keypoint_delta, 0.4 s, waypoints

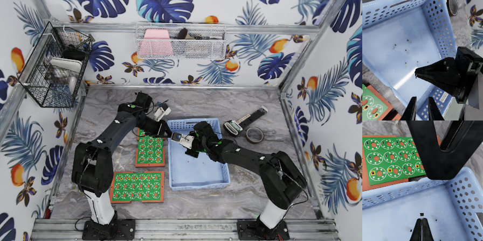R 24 881 454, -62 68 40, 28 -30 91, 2. L -34 820 462, 72 70 -1, 64 -67 -38, 15. Camera 981, 2 84 55, 100 -2 0

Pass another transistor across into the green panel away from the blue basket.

R496475500488480517487482508 L502502501503496499504497499
